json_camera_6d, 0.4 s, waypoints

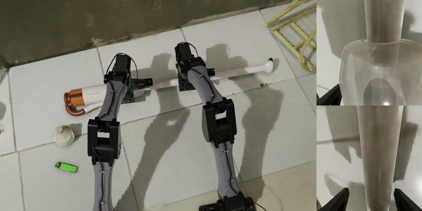R 114 -114 1346, 2 8 100, 13 99 -8, 70. L -134 -73 1336, 2 6 100, 15 99 -6, 91. Camera 1204, 0 -43 -90
{"right": {"position": [0.114, -0.114, 1.346], "rotation": [0.991, -0.133, -0.009, 0.132, 0.988, -0.078], "gripper": 0.070}, "left": {"position": [-0.134, -0.073, 1.336], "rotation": [0.988, -0.154, -0.013, 0.153, 0.987, -0.059], "gripper": 0.091}}

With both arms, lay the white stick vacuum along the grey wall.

{"right": {"position": [0.120, -0.119, 1.308], "rotation": [0.985, -0.173, -0.011, 0.171, 0.979, -0.109], "gripper": 0.070}, "left": {"position": [-0.134, -0.079, 1.306], "rotation": [0.984, -0.176, -0.017, 0.175, 0.984, -0.037], "gripper": 0.092}}
